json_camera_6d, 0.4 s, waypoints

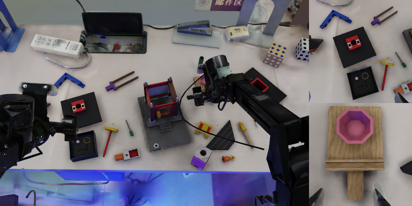R 181 -21 960, -6 9 99, 99 -15 7, 51. L -243 38 688, 7 -22 97, 100 7 -6, 88. Camera 862, -1 -48 -88
{"right": {"position": [0.181, -0.021, 0.960], "rotation": [-0.160, -0.984, 0.080, 0.985, -0.154, 0.075], "gripper": 0.051}, "left": {"position": [-0.243, 0.038, 0.688], "rotation": [0.053, -0.973, -0.223, 0.996, 0.067, -0.055], "gripper": 0.088}}

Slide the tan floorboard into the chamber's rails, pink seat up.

{"right": {"position": [0.181, -0.023, 0.967], "rotation": [-0.159, -0.984, 0.074, 0.986, -0.155, 0.068], "gripper": 0.050}, "left": {"position": [-0.243, 0.038, 0.688], "rotation": [0.053, -0.974, -0.222, 0.996, 0.067, -0.055], "gripper": 0.088}}
